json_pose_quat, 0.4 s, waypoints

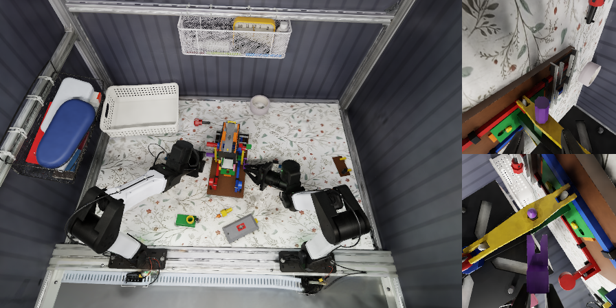R 322 -87 101, 48 84 -25, -53 5 -85, 15. L 367 91 101, 64 -41 -66, 70 -7 71, 34. Camera -100 -15 981, 48 -1 -88, 2 -100 2
{"right": {"position": [0.322, -0.087, 0.101], "rotation": [0.613, -0.689, 0.387, -0.002], "gripper": 0.015}, "left": {"position": [0.367, 0.091, 0.101], "rotation": [0.390, 0.718, 0.559, 0.138], "gripper": 0.034}}

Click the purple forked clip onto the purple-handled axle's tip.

{"right": {"position": [0.322, -0.087, 0.102], "rotation": [0.615, -0.688, 0.385, -0.004], "gripper": 0.000}, "left": {"position": [0.375, 0.085, 0.093], "rotation": [0.386, 0.719, 0.562, 0.133]}}
